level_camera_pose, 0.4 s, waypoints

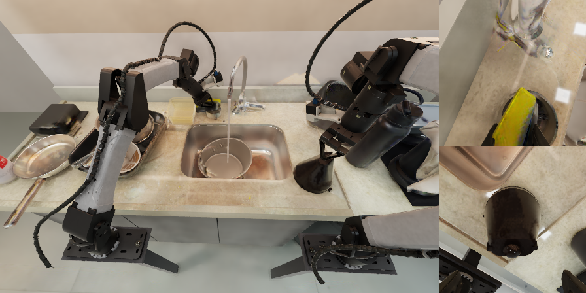R 302 388 301, -2 100 1, 77 1 63, 92. L -49 492 635, 55 81 23, 33 4 -94, 30. Camera 718, -2 78 62, 100 2 0
R576597325498600501577501563092 L488623409555581523533504406030

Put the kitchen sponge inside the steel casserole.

R576597325498600502577501563093 L487617407554581521533503406000
